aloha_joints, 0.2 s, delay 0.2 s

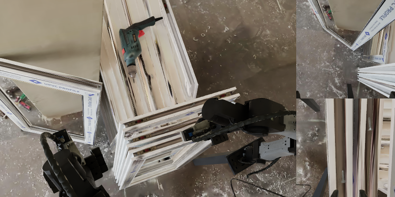R joints 53 98 111 -86 -6 -29, 199 -21 866, 9 28 -96, 99 -13 5, 23. L joints 12 76 98 -83 6 10, 276 350 921, 50 -1 -86, 0 -100 1, 93. Camera 225 317 1612, 17 -30 -94, -43 -88 21
[0.213, 1.324, 1.715, -1.445, 0.109, 0.177, 1.00, 0.921, 1.712, 1.932, -1.508, -0.097, -0.509, 0.24]

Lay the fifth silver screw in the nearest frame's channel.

[0.213, 1.324, 1.715, -1.445, 0.109, 0.177, 1.00, 0.831, 1.658, 2.072, -1.420, -0.104, -0.261, 0.25]
